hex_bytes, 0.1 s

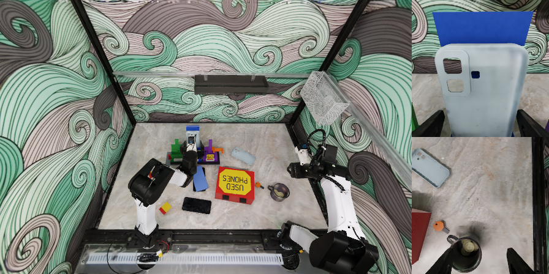R 427 702 385, -3 85 52, 100 0 5, 60. L -66 747 573, 0 11 99, 100 -1 0, 84. Camera 894, 1 77 64, 100 -1 0

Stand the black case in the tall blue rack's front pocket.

80080080080080080059E78877B76B83D7148281C2
